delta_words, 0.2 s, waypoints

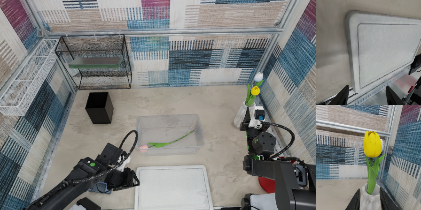R 386 637 490, 15 -19 97, 97 -15 -18, 28. L -123 794 231, 53 85 0, 85 -53 2, 53. Camera 872, -2 77 63, 100 2 0

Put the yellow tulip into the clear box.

R up 1 away 2 tipaway 0 open 1 L right 0 tipaway 0 open 1
